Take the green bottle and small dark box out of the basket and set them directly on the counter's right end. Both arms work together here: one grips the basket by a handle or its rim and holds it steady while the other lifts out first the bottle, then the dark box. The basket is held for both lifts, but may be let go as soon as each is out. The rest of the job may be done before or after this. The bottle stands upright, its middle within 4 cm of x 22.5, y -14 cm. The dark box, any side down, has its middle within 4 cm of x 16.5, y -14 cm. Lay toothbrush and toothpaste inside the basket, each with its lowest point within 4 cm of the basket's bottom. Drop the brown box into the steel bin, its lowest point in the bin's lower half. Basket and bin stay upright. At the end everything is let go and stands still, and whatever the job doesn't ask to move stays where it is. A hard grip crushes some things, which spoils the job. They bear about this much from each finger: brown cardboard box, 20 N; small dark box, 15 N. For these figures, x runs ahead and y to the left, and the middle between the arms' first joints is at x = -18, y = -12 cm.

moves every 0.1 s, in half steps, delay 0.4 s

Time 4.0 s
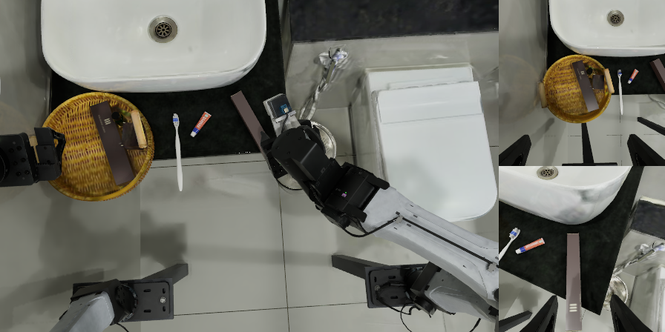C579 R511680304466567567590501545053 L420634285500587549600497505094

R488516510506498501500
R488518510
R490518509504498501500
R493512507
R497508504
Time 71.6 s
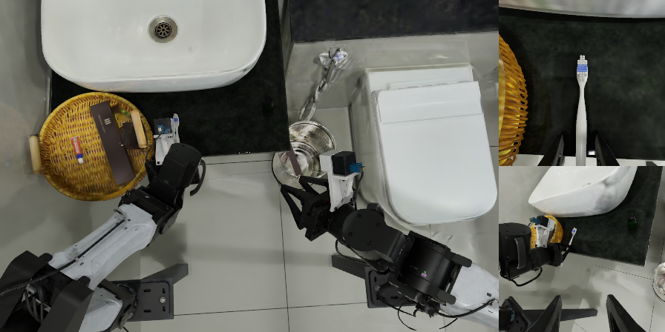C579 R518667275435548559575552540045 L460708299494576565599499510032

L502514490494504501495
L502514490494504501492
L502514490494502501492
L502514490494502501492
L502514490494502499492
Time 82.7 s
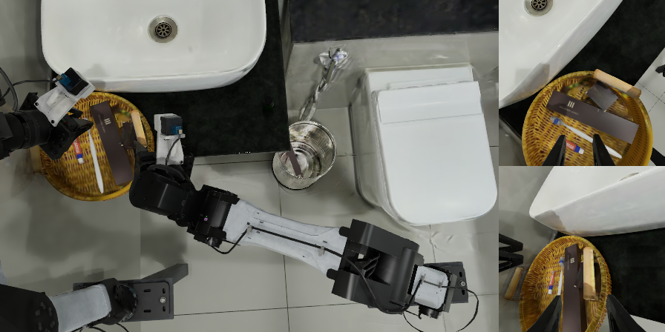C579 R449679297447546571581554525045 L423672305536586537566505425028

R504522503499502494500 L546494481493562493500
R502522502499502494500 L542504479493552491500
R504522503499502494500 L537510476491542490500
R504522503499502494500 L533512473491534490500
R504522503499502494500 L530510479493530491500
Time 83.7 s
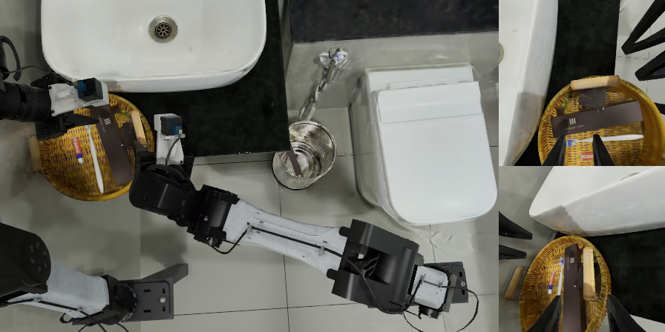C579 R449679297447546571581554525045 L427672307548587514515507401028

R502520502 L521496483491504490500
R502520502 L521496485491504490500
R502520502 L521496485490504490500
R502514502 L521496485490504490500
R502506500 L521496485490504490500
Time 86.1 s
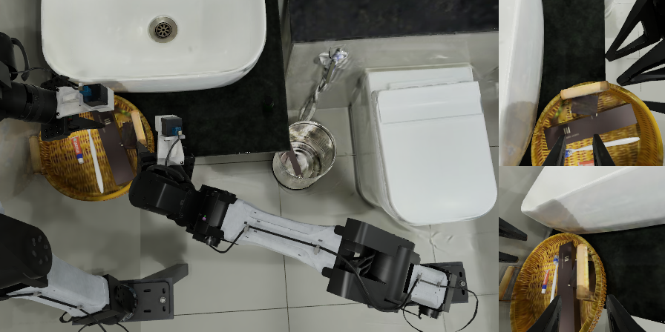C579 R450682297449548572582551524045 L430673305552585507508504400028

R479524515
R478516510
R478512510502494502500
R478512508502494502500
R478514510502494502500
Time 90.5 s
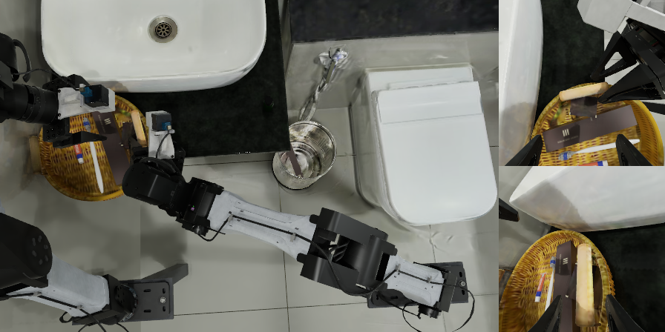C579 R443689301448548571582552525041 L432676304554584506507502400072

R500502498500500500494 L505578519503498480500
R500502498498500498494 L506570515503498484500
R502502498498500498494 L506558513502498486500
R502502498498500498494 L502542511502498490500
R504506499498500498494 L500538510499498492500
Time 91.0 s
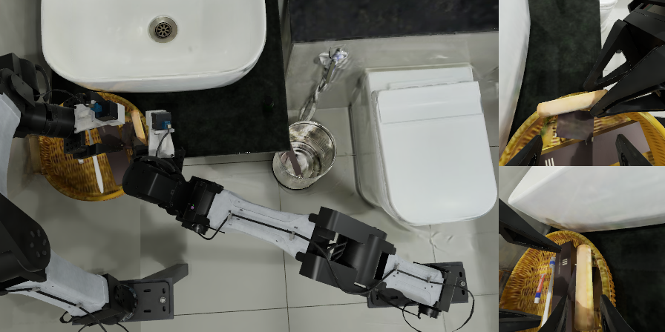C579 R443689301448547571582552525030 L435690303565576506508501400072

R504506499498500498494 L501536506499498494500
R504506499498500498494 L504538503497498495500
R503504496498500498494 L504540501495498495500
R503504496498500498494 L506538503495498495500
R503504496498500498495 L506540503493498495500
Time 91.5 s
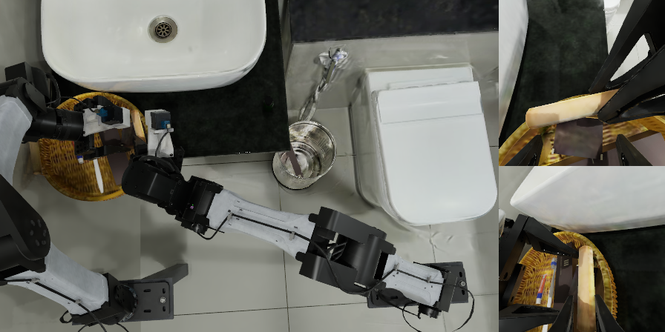C579 R443689302448547571581552525021 L436695305567573508508504400072

R503504496498500498495 L506538499493496495500
R503504496498500498507 L504532499493496495500
R503504496 L504526499493496495500
R503504496 L504522501492498497500
R503504496 L504520499492498497500
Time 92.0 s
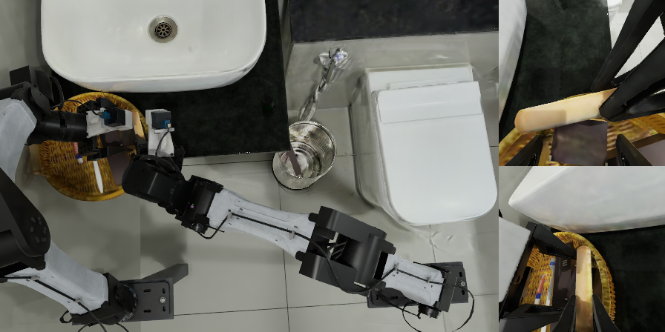C579 R443689302448547571581552525017 L436699305567573509508506400072

R503504496 L504520499491498494500
R503504496 L505520497491498494500
R504504499 L505520497491498494500
R504504499 L505520497491498494500
R504504501 L505520497490498496500
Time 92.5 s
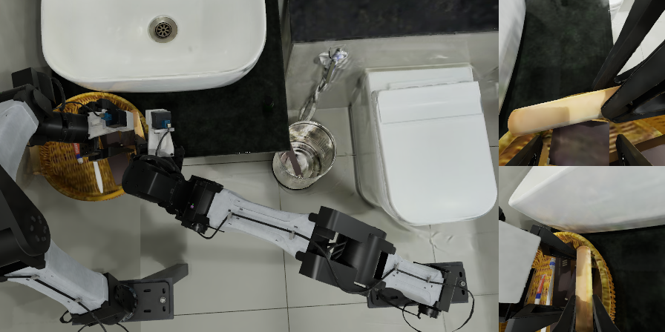C579 R443689302448547571582552525017 L436700305567573510508506401072

R504504501 L505520497490498496500
R504504501 L504520499491498494500
R504504499 L505520497491498494500
R504504499 L505520497490498496500
R504504499 L504518499490498496500
R504504499 L504518499490498496500
R504504499 L504518499490498496500
R504504499 L504518499490498496500
R504504499 L504518499490498496500
R504504499 L502516498492498497500
R504504499 L502506500
R504504499
R504504499 L499496504
R504504499 L499496504
R504504499 L499496504
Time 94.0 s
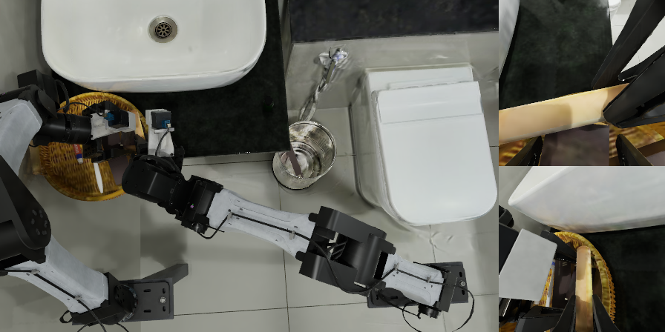C579 R443689302448547571582552525017 L437703304568573507509502400072

R504504499 L499496504
R502504498 L499496504500500498495
R504504499 L500498502500500498495
R502504498 L500498500500500498495
R504504499 L501500496498500498495
R504502499 L501502496498500500495
R504504501 L501502496498500500495
R502504500 L501502496498500500495
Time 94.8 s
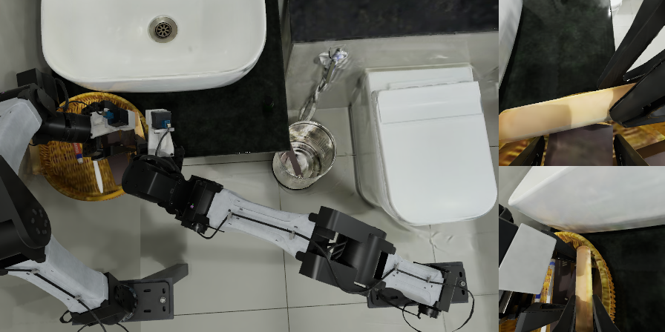C579 R443689302448547571582552525017 L437702305568572508509503400067

R502504498 L501502496498500500495
L501502496498500500495
L501502496498500500495
L501502496498500500495
L501502496498500500495
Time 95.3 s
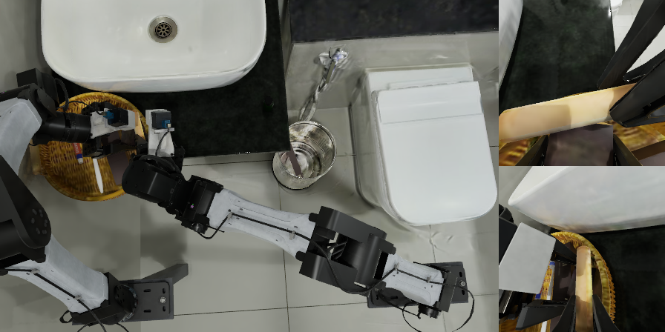C579 R443689302448548571582552525017 L437702305569572508509503400058

L501502496498500500495
L501502496498500500495
hold
hold
hold
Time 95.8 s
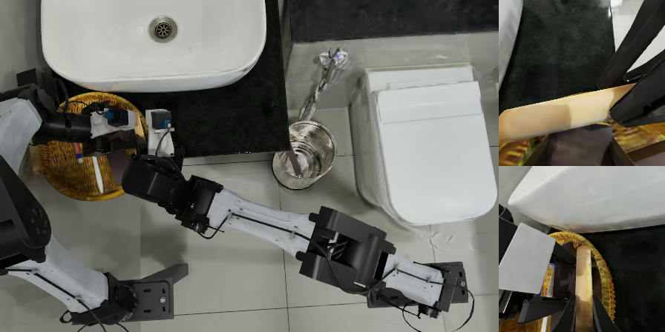C579 R443689302448548571582552525017 L437702305569572508509503400050

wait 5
L498486502506500501500
L497472506510500504500
L487444504519500509500
L477418502528500517500
L470382511527500523500
L466362521520502526500
L466352535508500524500
L471348540499500520500
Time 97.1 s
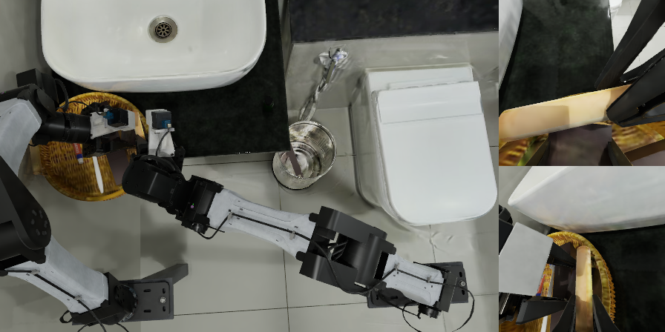C579 R443689302448548571582552525017 L437700305568573509509504400048

L483394515494500513500
L491454492487498508500
L500502474483500503500
L498508486489500504500
L497502495
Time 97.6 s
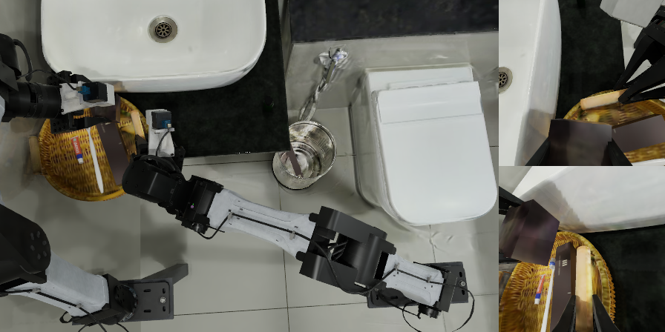C579 R443689302448548571582552525017 L431670315559579520508519402048

L496498499
L496498501
L495496503503500507500
L495498503503500507500
L495496503
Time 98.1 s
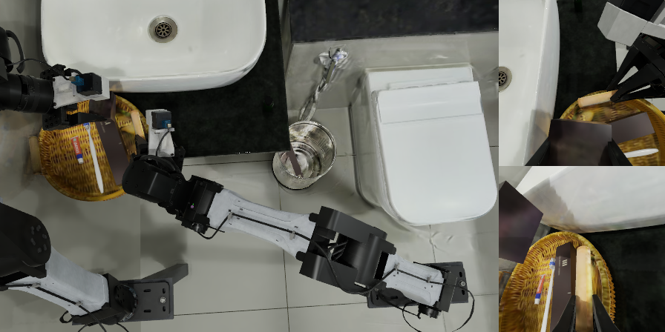C579 R443689302448548571582552525017 L431671311559579513508510401048

L495496503
L495496503
L495494503
L495494503
L495494503
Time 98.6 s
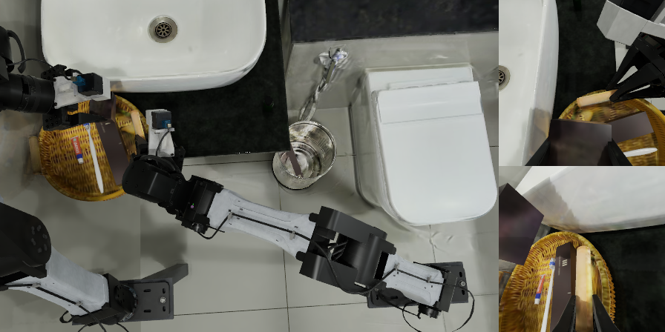C579 R443689302448548571582552525017 L431671311558580512508509401048

L495494503
L495494503
L495494503
L497494504
L497494504
L497494504
L499492504
L499492504
L499492504
L499492504
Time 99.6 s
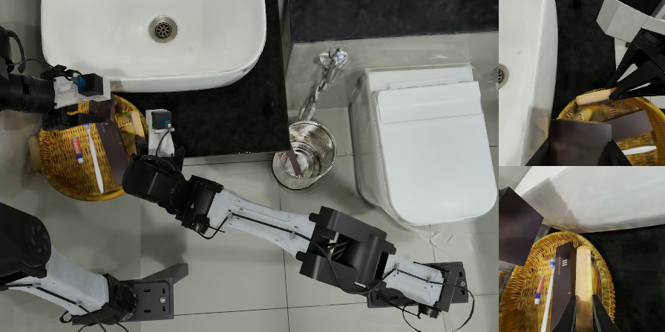C579 R443689302448548571582552525017 L431672311558581512508509401048

R500500500500500500529 L499492504
R500500500500500500529 L499492504
R498494502502500502517 L499492504
R485472506504500511500 L500492502
R485472508504500511500 L500492502
R485472508504500511500 L500492502
R485458506506500513500 L500492502
R483444503507500517500 L500492502
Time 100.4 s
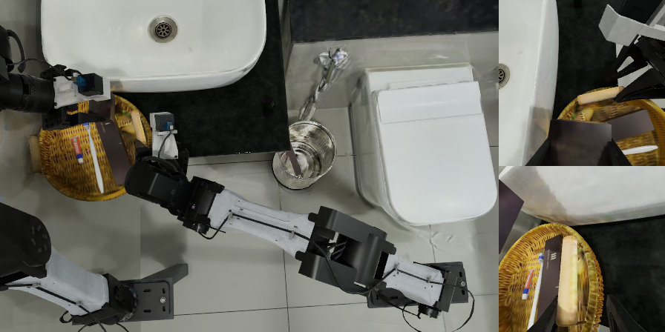C579 R445693301451552570585548524045 L431672311557581513508510401047

R483422503509500520500 L500492502
R483400503510500524500 L500494502
R483380503509500528500 L500494502
R484358501511500530500 L500494502
R498348488511500530500
R515348472511500528500
R515374472510500524500
R523386469508500522500 L522500500500494498500
R536400468507500519500 L545504499501490496500
R541412471507500517500 L553508497501488496500
R547414475507498519500 L567510501501482494500
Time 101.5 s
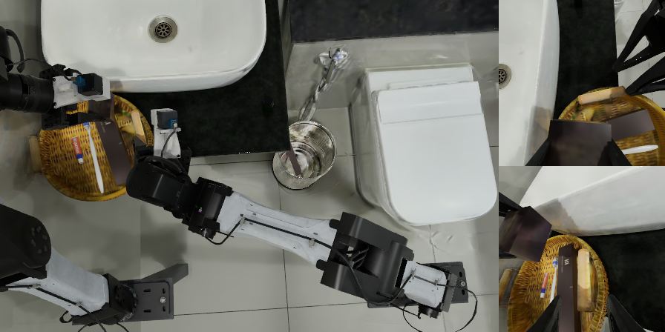C579 R448681299448549571582551525045 L431671311557581513508510401047

R548416478508496522500 L572514508501476492500
R558426479507494519500 L582516510499472492500
R533424487508494524500 L562510515501476492500
R528422489508492524500 L560510518503474492500
R533426487510490524500 L564516519503470492500
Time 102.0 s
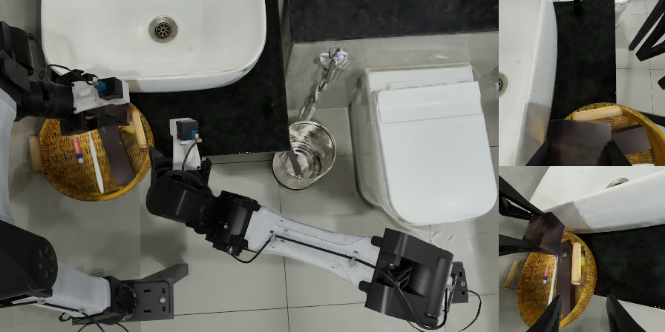C579 R460675292449550570583550525045 L440672309557581516512510401047

R549434484509488520500 L577520515501468492500
R532428493510490522500 L560512518503474494500
R530424493510490524500 L557512524505472495500
R532430489510490522500 L559516524505468495500
R551438484509488520500 L572522520503466494500
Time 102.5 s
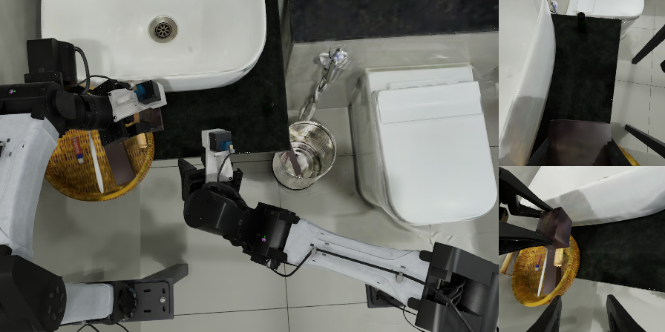C579 R474675287448552568583549527045 L456675307557579521525508403047

R530434491509490520500 L559514520505474495500
R530432493509490520500 L556510528507470495500
R534438490509488520500 L558514528507466495500
R554448483508488515500 L569520526507462495500
R534446490509490516500 L557514524507470493500
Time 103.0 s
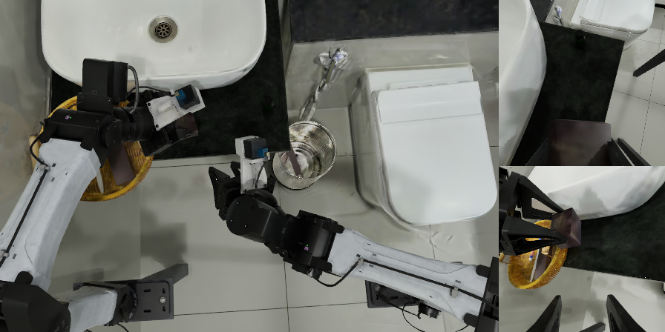C579 R487674283446553565582549529045 L471678305556579527537505407047

R532444489509490516500 L554512529507468493500
R539454486508488513500 L557514532509464493500
R558460481506488511500 L570522528507462493500
R539456486508490512500 L559526522505470495500
R537456486508488512500 L554534527503466494500
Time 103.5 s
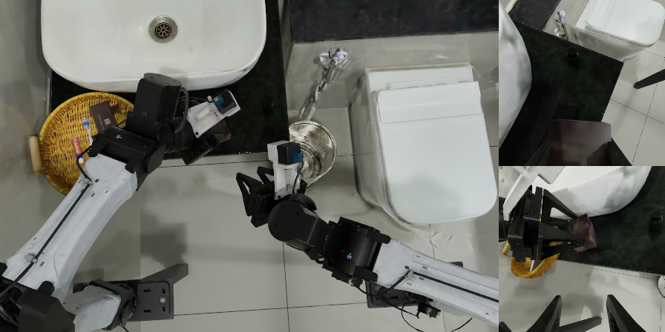C579 R499672280443552563580550532045 L485682304553578533549504413047

R543464483507486509500 L556542530503464494500
R562468480507486507500 L568548528503460494500
R537462484509488510500 L553538523505470495500
R508464491509490510500 L539542531507472493500
R488470498507490507500 L530542540509476493500
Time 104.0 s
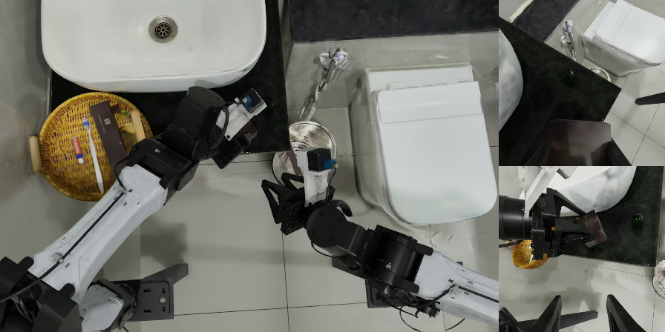C579 R512671277440552561579551534045 L498684305549576542562504422047

R484472501507492507500 L530554538509478495500
R483468503507494509500 L526550529507484497500
R483466505508496512500 L518542523509488497500
R483464505508496512500 L510536526509490495500
R483462505510496514500 L504540525509492497500
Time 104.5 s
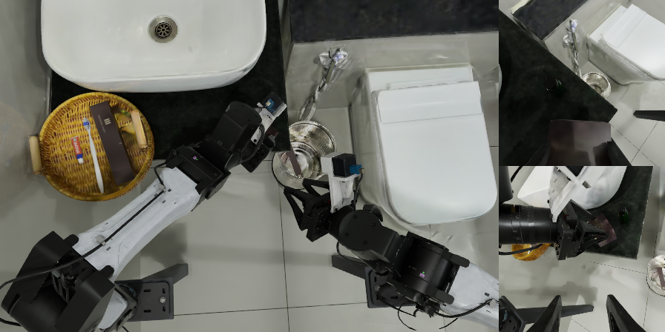C579 R520671274439553559578550536046 L508692305545576548572501430047

R483462505510496514500 L503544521506494499500
R483462505510496514500 L501542518506496501500
R481458507510496514500 L501536516506496499500
R481458507510496514500 L501536516506496499500
R481458507510496514500 L499538516504496501500
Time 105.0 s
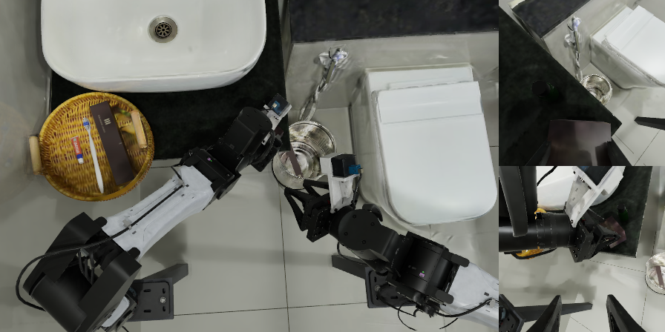C579 R520672274439554558579550536046 L511698307544575550575501434047

R481458507510496514500 L500536514
R481458507510496514500 L500530514
R481458507510496514500 L500524514506496501500
R481458507510496514500 L500520514506496501500
R481458507510496514500 L498520512504496501500
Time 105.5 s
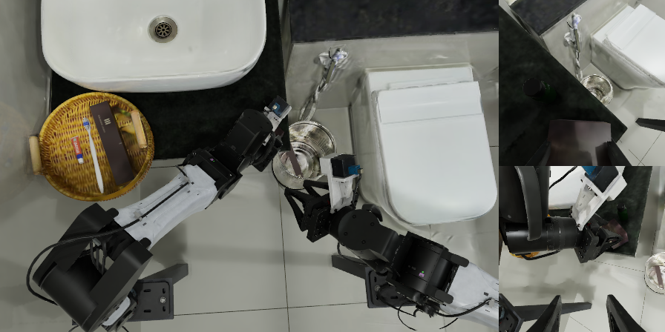C579 R520672274439554558579549537046 L512702308544574551575501434047

R483458507508498513500 L496522510
R483458507508498515500 L496522510
R483460507508498513500 L496522510
R485460508508498513500 L496522510
R485462508508498513500 L496522510
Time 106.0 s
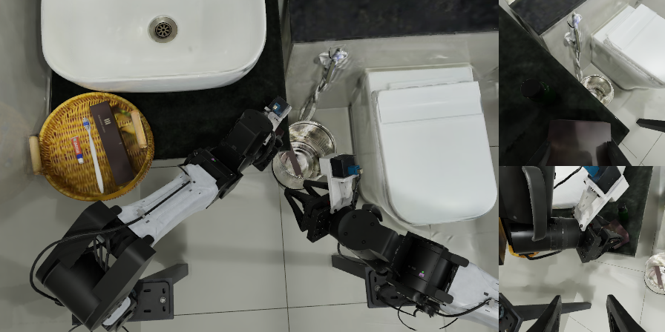C579 R520672274439554558579549537046 L512702308544574551575501434047

R485464506508498512500 L496520510
R487464506506498511500 L497514508
R487466506506498511500 L495508503
R487466506506498511500 L496508501
R487466506506500511500 L496508501
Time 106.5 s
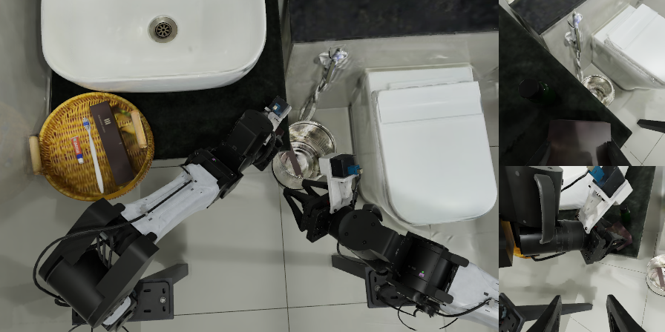C579 R519671274438553558578550538046 L512704309544574552575502434047

R489466506506500511500 L494508501
R488466508506500511500 L494508501
R488464508506500511500 L494508501
R489466506506500511500 L496508499
R488466508506500511500 L496508499
R489466506506500511500 L496508499
R489466506506500511500 L494508499
R488466508506500511500 L494508499
R488466508506500511500 L496508499
R488466508506500511500 L496508499
R488466508506500511500 L496508499
R488466508506500511500 L496508499
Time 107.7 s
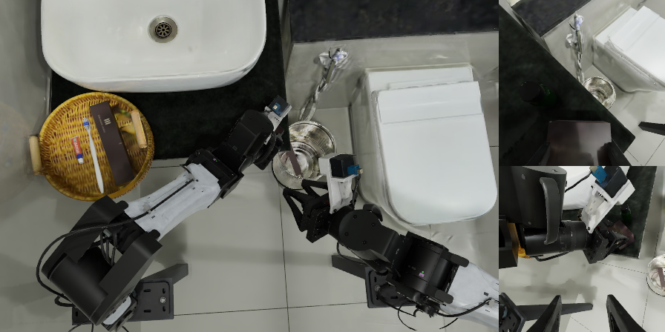C579 R519671274438553558578550538046 L512704309544573553576502435047

R489468506507500509500 L496508497
R489470504505498509500 L496508497
R493478503505498507500 L496508497
R496486501 L494508497
R498488500 L494508497
R498492500 L494508497
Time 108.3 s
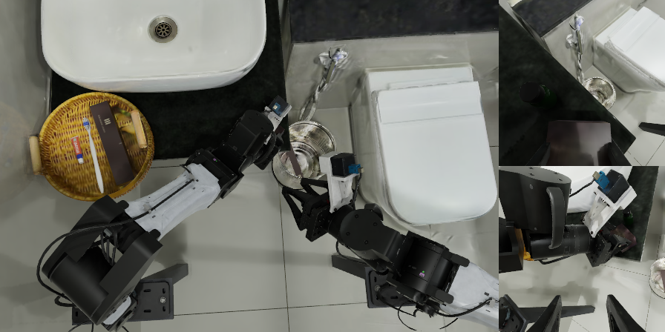C579 R518669274436550559576552539046 L512704310544573553576502435047

R498492500 L496506497
R498494500 L496508497
R498494500 L496506497
R498494500 L496506497500500502521
R498494500 L496506497500500502521
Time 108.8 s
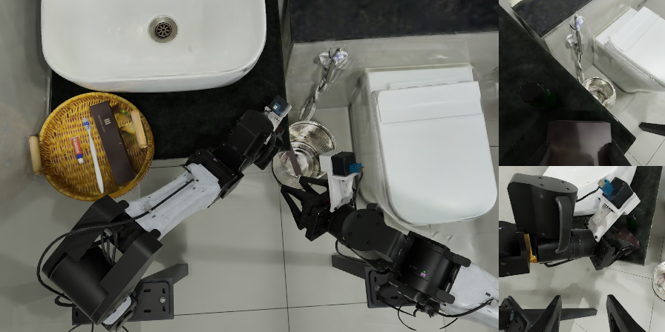C579 R518668275435548559576552540046 L512704310544573553576502435047

R498494500 L496504497500500502512
R498494500 L502494500
R498494500 L504490501
R498496500 L504490501
R500496500 L499472496
R500496500 L495454491
